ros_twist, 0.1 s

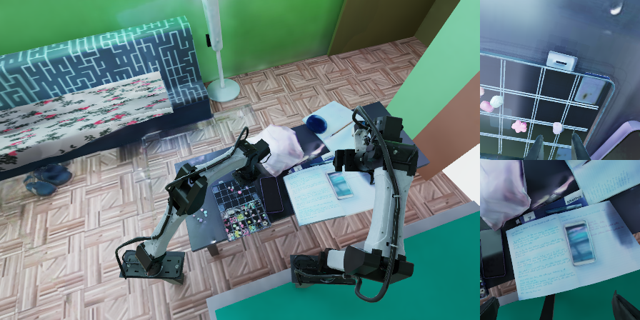R 277 -349 310, 47 1 -88, 2 -100 0, 92. L 330 -23 36, 0 -1 -100, 57 -82 1, 21. Camera -142 -20 993, 52 2 -85, 3 -100 -1

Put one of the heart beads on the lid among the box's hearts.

right_twist: {linear: {x: 0.000, y: 0.000, z: 0.000}, angular: {x: 0.00, y: 0.00, z: 0.00}}
right_gripper: {position: 0.092}
left_twist: {linear: {x: 0.000, y: 0.000, z: 0.000}, angular: {x: 0.00, y: 0.00, z: 0.00}}
left_gripper: {position: 0.020}
